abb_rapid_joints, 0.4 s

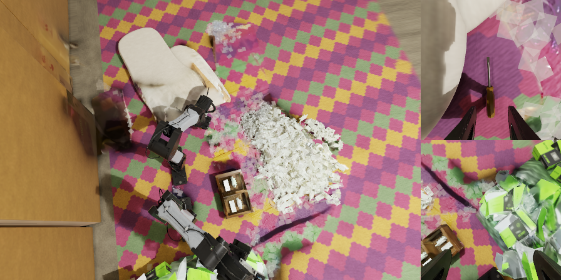R joints -52 76 98 -84 -7 -11, 184 -335 313, 38 -29 -88, -62 -78 -1, 92. L joints 49 81 41 -38 -1 -9, 166 331 36, 12 18 -98, 85 -53 1, 38. Camera 107 -188 1292, 6 32 -95, 98 -20 0
T_ROB_R: MoveAbsJ [-51.8,75.9,98.0,-84.4,-6.6,-11.4], vmax, fine, tool0;
T_ROB_R: g_MoveTo 92.2;
T_ROB_L: MoveAbsJ [49.0,81.4,41.4,-37.7,-1.3,-8.7], vmax, fine, tool0;
T_ROB_L: g_MoveTo 38.0;

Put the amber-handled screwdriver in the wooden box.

T_ROB_L: MoveAbsJ [48.8,84.1,39.1,-33.8,-1.7,-10.6], vmax, fine, tool0;
T_ROB_L: g_MoveTo 38.4;
